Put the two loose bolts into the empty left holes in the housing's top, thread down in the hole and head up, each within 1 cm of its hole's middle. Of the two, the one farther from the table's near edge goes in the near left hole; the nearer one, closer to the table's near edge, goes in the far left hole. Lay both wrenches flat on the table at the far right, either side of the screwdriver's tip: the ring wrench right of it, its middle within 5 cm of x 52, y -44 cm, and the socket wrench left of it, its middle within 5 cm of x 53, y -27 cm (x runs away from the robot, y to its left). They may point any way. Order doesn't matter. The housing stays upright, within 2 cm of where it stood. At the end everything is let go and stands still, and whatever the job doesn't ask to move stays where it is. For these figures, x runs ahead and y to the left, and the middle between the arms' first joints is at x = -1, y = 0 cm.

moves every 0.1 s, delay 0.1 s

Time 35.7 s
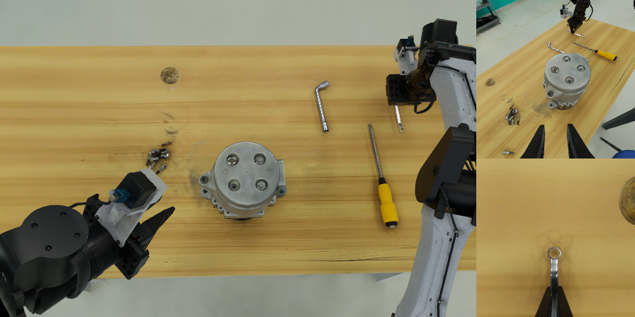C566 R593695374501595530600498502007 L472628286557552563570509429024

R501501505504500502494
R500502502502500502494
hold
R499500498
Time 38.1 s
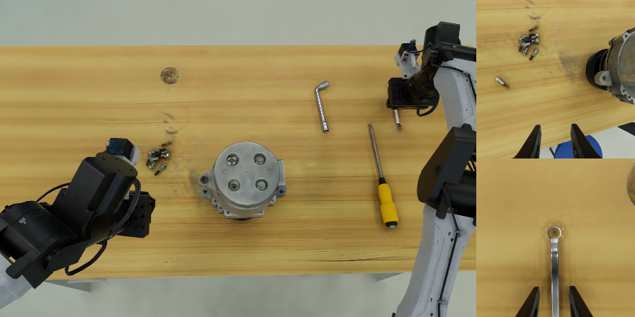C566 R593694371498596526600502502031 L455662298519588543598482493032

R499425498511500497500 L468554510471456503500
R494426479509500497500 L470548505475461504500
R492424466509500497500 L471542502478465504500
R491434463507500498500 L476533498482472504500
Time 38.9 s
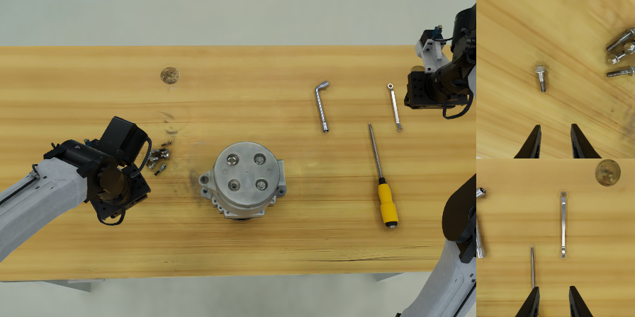C566 R589667354499596530600501502031 L441687307499599513582494557032

R502486501504500499500 L491506488493496503500
R503481505506500498500 L491505488493497503500
R503481505506500498500 L492505488493497504500
R502481506506500498500 L492504488493497504500
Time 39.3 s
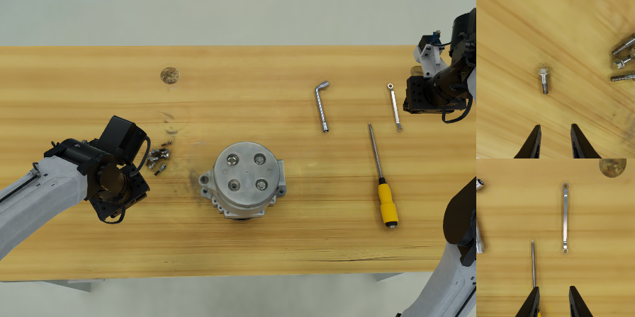C566 R589668352498596528600501502031 L441688307499599512581494559032

R502481506506500498500 L492504488493498504500
R502481505506500498500 L492504488494498503500
R503483505505500498500 L493503491496499502500
R502487505504500499500 L495502495
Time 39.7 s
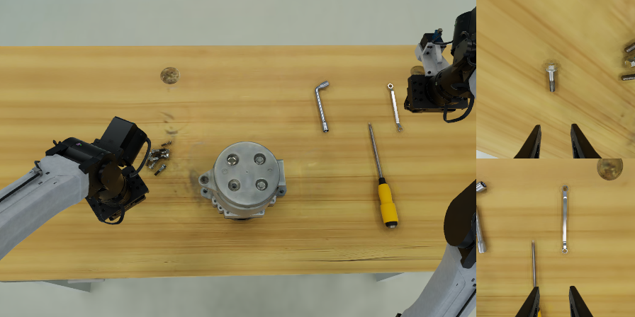C566 R589666352499596530600501502031 L440688305497600508580498560032

R502494505 L497501497
R501499503 L499501497
L499501498
R500502501
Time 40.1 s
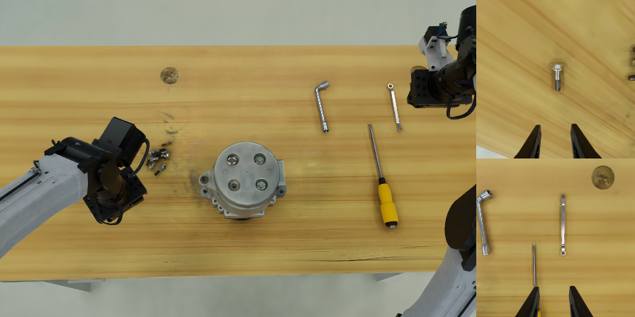C566 R589663353499595533600500502031 L439688304496600506579499561032

R500502501
R500503500
R500503500
R500503500
R500503500
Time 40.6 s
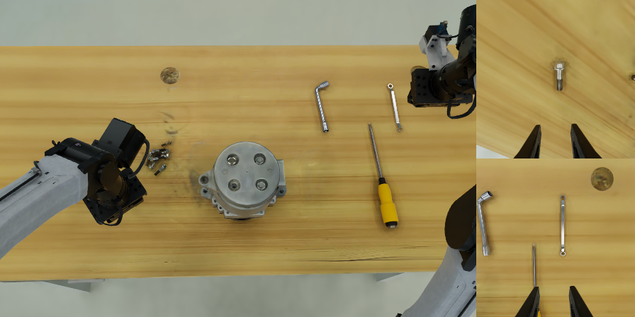C566 R589662353499594533600500502031 L439689304496600506579500561032

R500503500
R500503500 L501499502
R500503500 L501499502
R500503500 L501499502
R500503500
R500504500
R499504500
R499504499 L500500500496501498500
R500504499 L499501499493502496500
R500502499 L494502506487501492500
R499502499 L491504512483500489500
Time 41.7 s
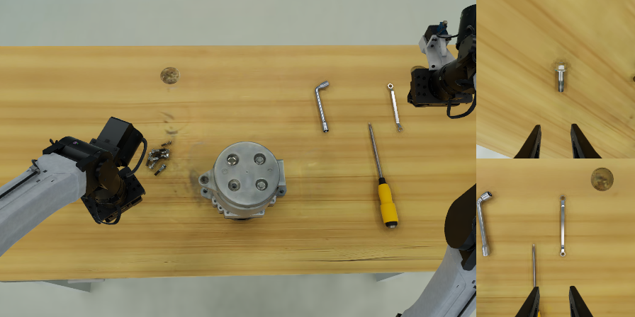C566 R589662353499594533600500502031 L438689304498600503579500561032

R499502499 L489507520484498488500
L489509521485498488500
L493511517489500490500
L497513514493500493500
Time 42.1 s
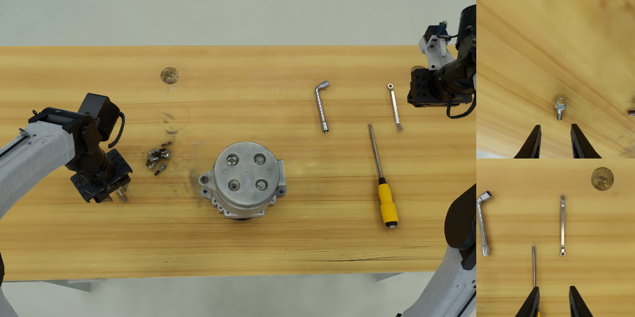C566 R589663353499594533600500502031 L432692313507599492575500566032

L501513505495501495500
L503513501496501497500
L503510499497501497500
L502508499498501498500
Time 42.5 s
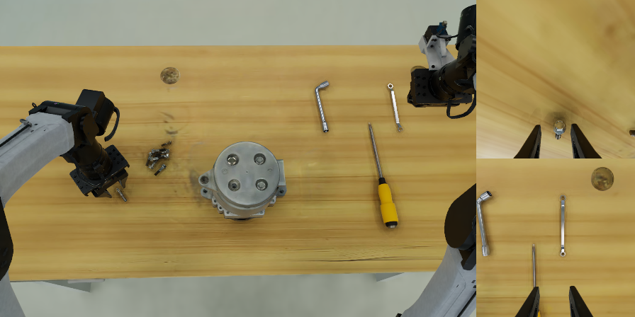C566 R589663353499594533600500502031 L430696315510599488575500566032

L502506499498501498500
L502506498497500498500
L502506497497500498500
L502505497497500498500
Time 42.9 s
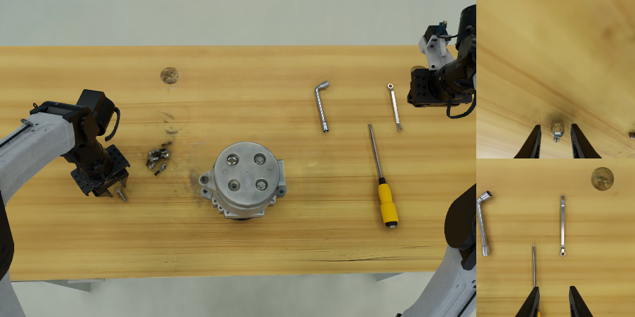C566 R589663353499595533600500502031 L430696315510599489576500566032

L502505497497500498500
L502505497497500498500
L502504497
L501502498
hold
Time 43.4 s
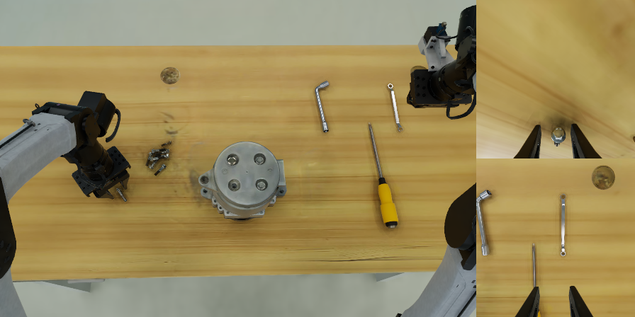C566 R589663353499595532600500502031 L431697315511598487575500566032

hold
hold
L500500499500500500468
L500500499500500500468
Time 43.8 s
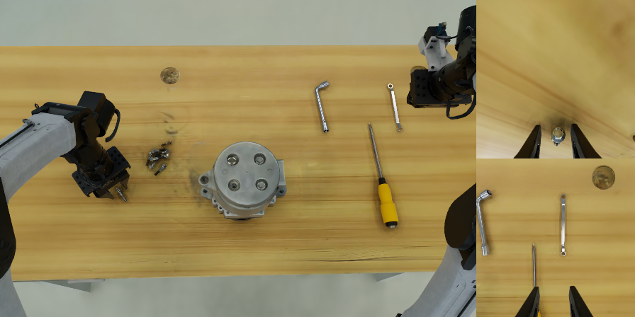C566 R589663353499595532600500502031 L431697315512598487575500566022

L500500499500500501488
L500500500500500501488
L500500500500500501488
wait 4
L499494498499500500490
L498489496
L501476500503504500490
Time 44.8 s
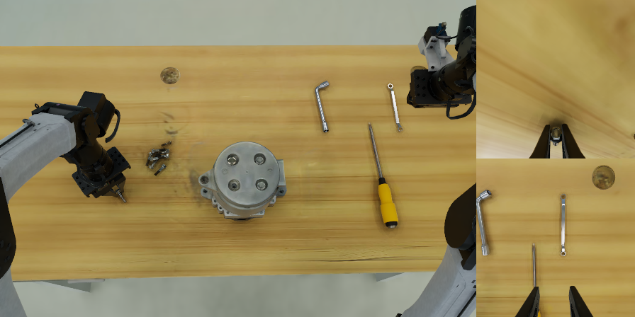C566 R589663353499595532600500502031 L431697314512598485575500566013

L505464505508507499490
L514446511520515498490
L523431515530523496490
L535424509539533496490
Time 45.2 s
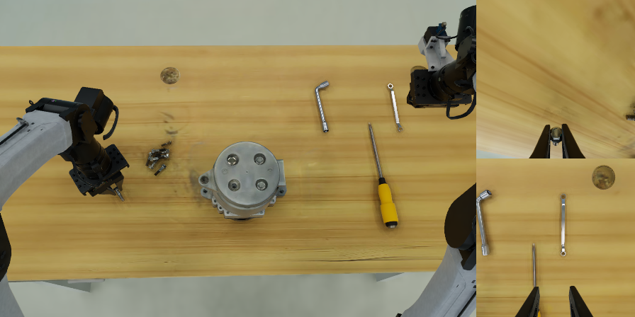C566 R589663353499595532600500502031 L433690314512599490580496560013

L541427503544539496490
L542435492546541497490
L541438489547541497490
L538438487548539497490
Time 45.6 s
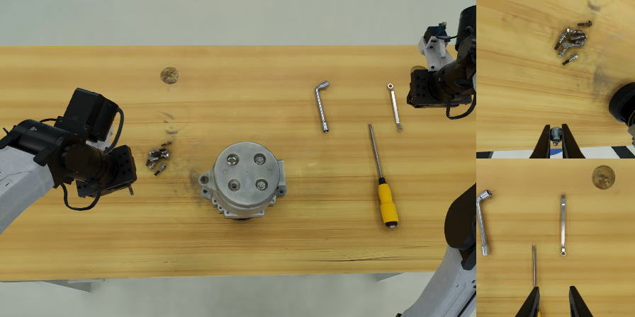C566 R589663353499595532600500502031 L446668310519596522595477520013

L537437486549538497490
L536437486550535496490
L537438486551532495490
L543438490550529493490
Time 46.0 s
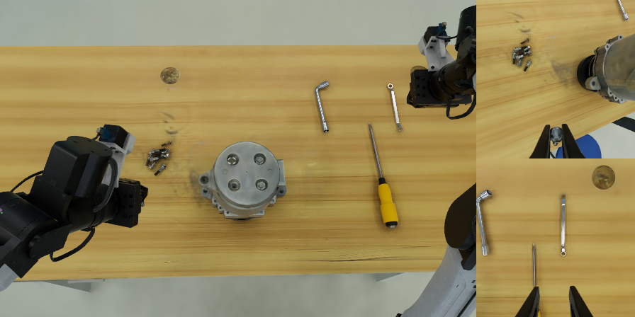C566 R589663353499595532600500502031 L457653299535580548593477471013

L549436494550526491490
L556435497547523489490
L559434496545521487490
L554438496539517486490
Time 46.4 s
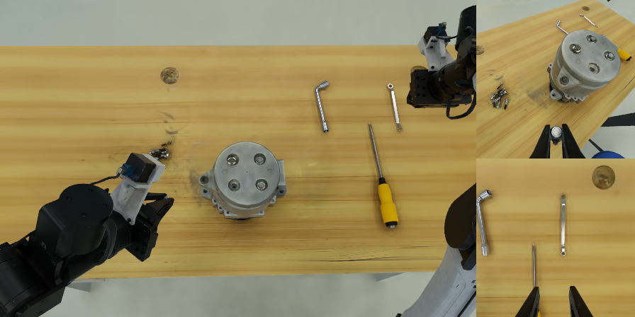C566 R589663353499595532600500502031 L472643292555558561578492438013

L548443496533514485490
L540458503525509487490
L536470507519506488490
L529482513513503491490
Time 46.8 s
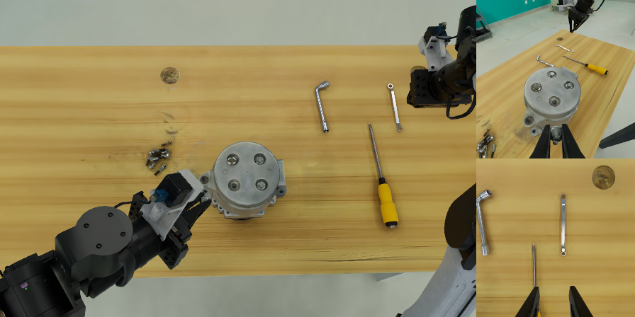C566 R589663353499595532600500502031 L487635290568540562566504425013

L524487516509501492490
L517486514508500493490
L513481512507500492490
L509472508508500491490
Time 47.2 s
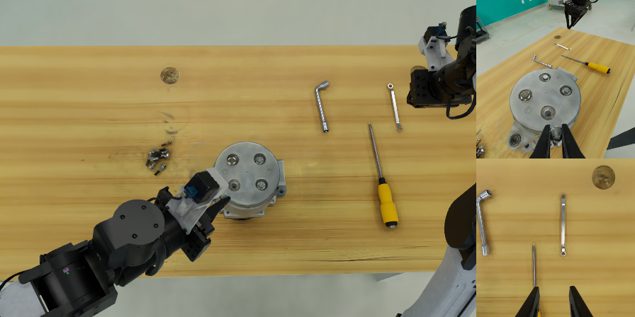C566 R589663353499595532600500502031 L493642294568542561564507424013

L507468506509500490490
L507466505509501489490
L506465505509500489490
L506467505509500490490
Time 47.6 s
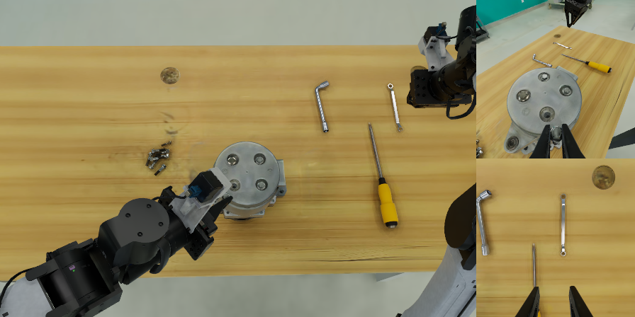C566 R589663353499595532600500502031 L494642294568542561564507424013

L506468504508501490490
L505470504508500491490
L504473503506500492490
L502478502505500494490
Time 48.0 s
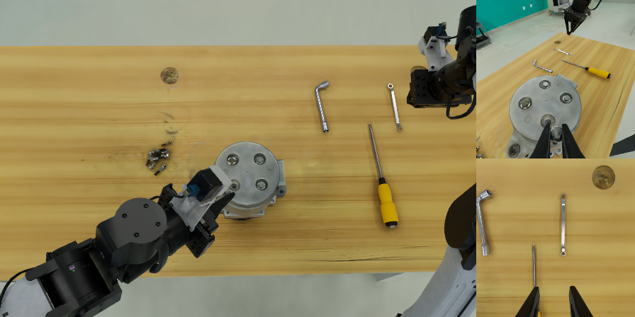C566 R589663353499595532600500502031 L495639295569537562564507424013

L501484501503500496490
L500492500
hold
L499503500
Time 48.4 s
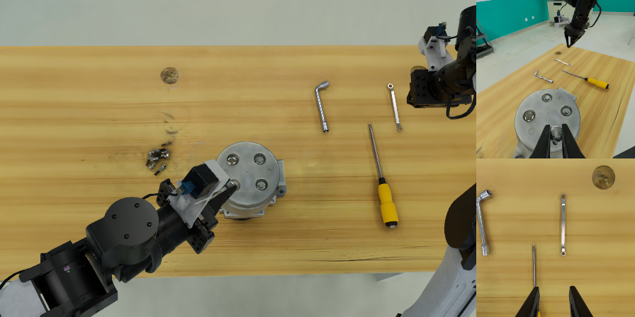C566 R589663353499595532600500502031 L496633295571531563565507424013

L499504500
L499504500
L499504500
L499504500
L499504500
L499503500
L499503500
L500503500
L500503500
hold
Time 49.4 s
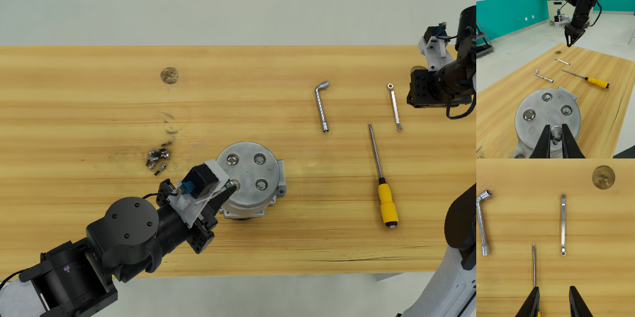C566 R589663353499595532600500502031 L495634295571531563565507424013

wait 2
L502501502501501499490
L504500504501501498490
L506504507502501497490
L509509510502501497490
L509515510
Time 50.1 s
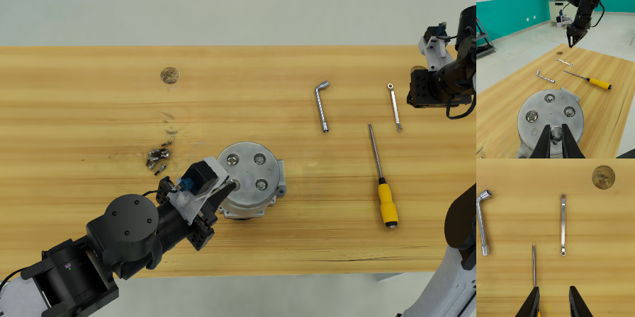C566 R589663353499595532600500502031 L496634297570530564566507425013

L507519508500501500490
L503519504
L502517501499501501490
L501513499
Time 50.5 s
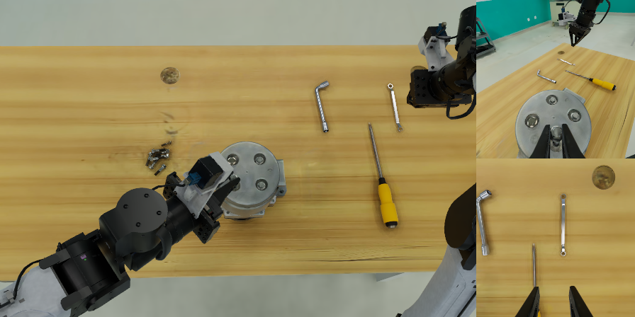C566 R589663353499595532600500502031 L497638300570530565566507425013

L502511498
L501510498
L501510498
L501511498
L501510498
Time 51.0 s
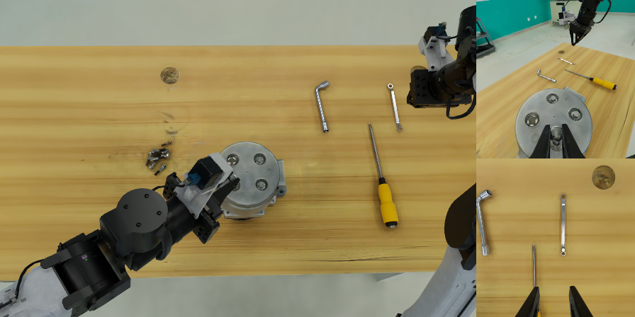C566 R589663353499595532600500502031 L497638300570530565566507425013

L502509498
L502505499
hold
hold
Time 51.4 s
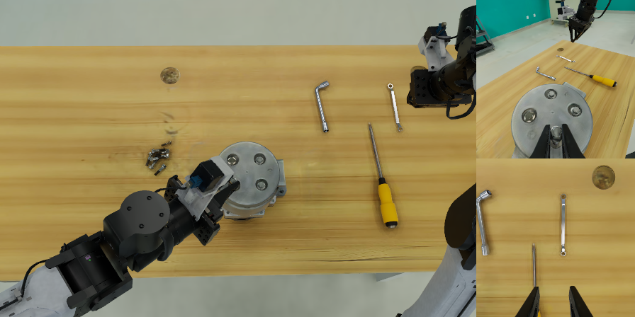C566 R589663353499595532600500502031 L497641300570531564566507425013

hold
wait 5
L500502499
L500503499
L500504499
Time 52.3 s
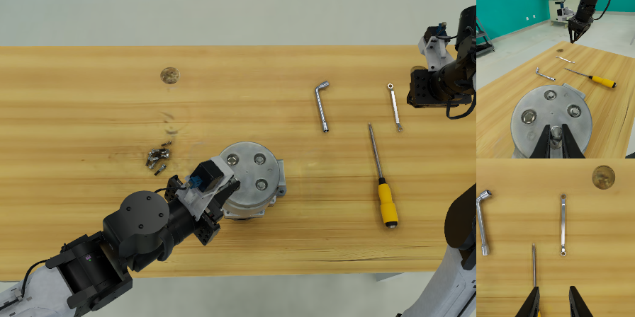C566 R589663353499595532600500502031 L497641300570531564565507425013

L500503500
L500504501
L500504501
L501505502
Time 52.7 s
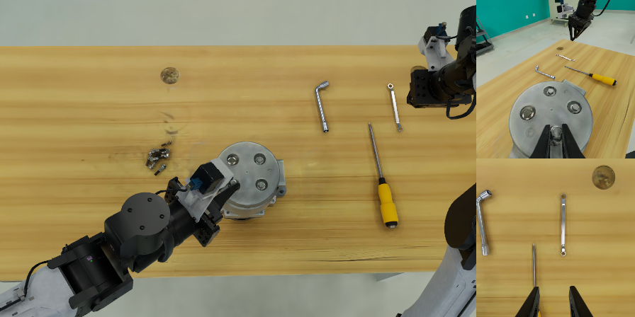C566 R589663353499595532600500502031 L497642300570531564565507425013

L500507502
L500508502
L500510502
L500507501
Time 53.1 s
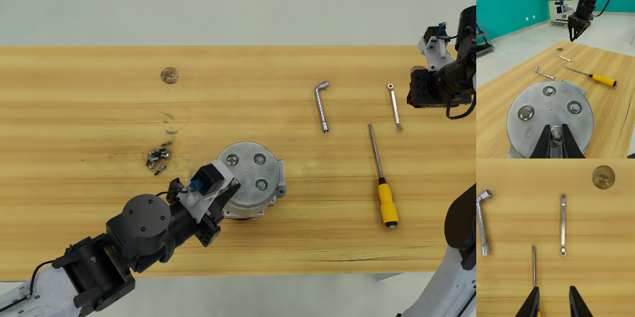C566 R589663353499595532600500502031 L497644300571531564565507425013

L500505501
L500502500
hold
hold
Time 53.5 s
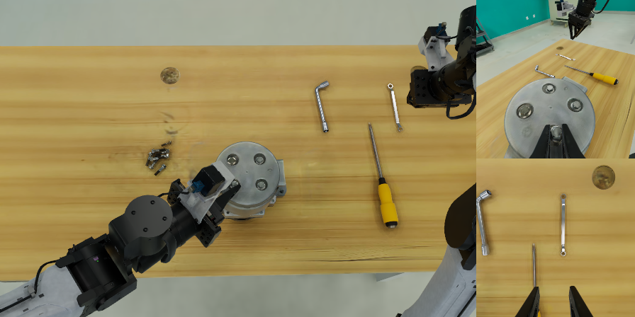C566 R589663353499595532600500502031 L497645300570531564565507425013

hold
L500501500500500500514
L500501500500500500512
L500501500500500500509
hold
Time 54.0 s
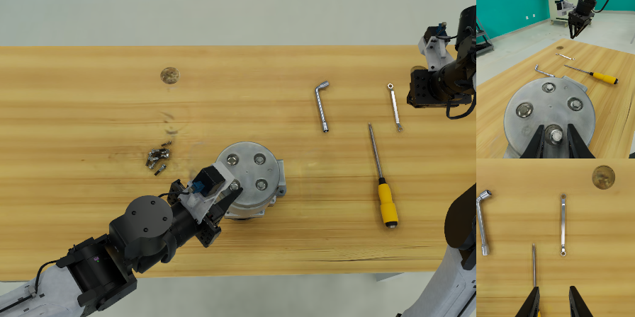C566 R589663353499595532600500502031 L497646300570531564565507425025

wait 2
L498498499499500501500
L496497497498500502500
L491490494497500503500
L486482490497500504500
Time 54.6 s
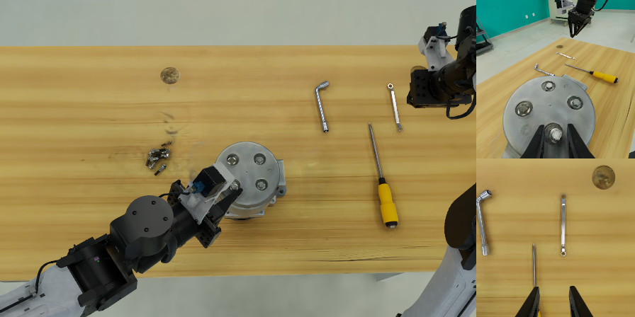C566 R589663353499595532600500502031 L497647300570533563565507424024

L475474481496500504500
L466471474495499505500
L453478463491498510500
L443488454487498514500
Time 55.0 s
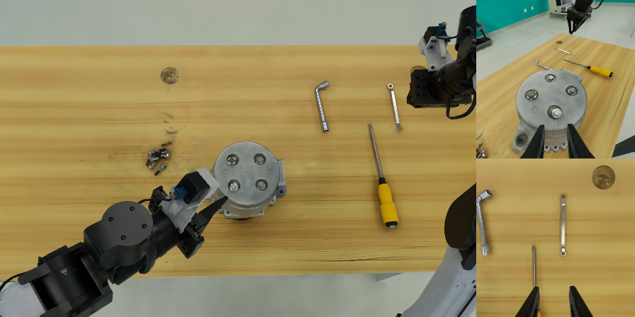C566 R589663353499595532600500502031 L489640294569537562565507424024

L443493454485497515500
L446496456484497515500
L463493470489497510500
L477488482493497505500
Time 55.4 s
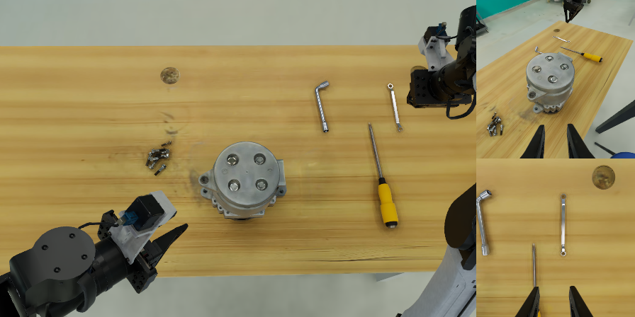C566 R589663353499595532600500502031 L476633280566548558564505423024

L486492491496497502500
L491494496498497501500
L492494498499497500500
L494492499499497499500
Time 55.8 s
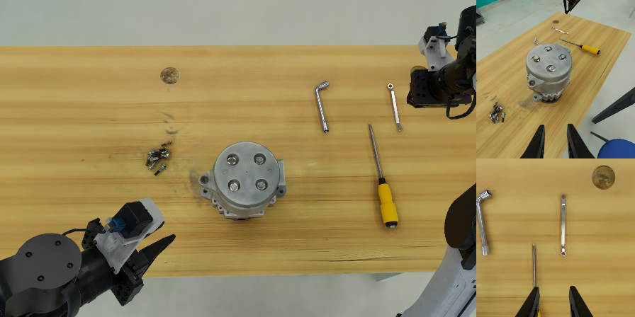C566 R589663353499595532600500502031 L473633277564552556564504423024

L494491499500497499500
L494491499
L495491499
L497493500
